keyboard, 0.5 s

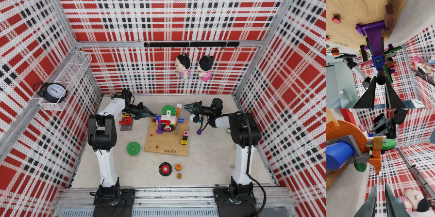R 147 703 600, -96 1 28, 4 -98 20, 19. L -78 711 544, 87 49 3, 11 -26 96, 19. Camera 880, 0 77 64, 100 0 0

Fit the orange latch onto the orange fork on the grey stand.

L> x1
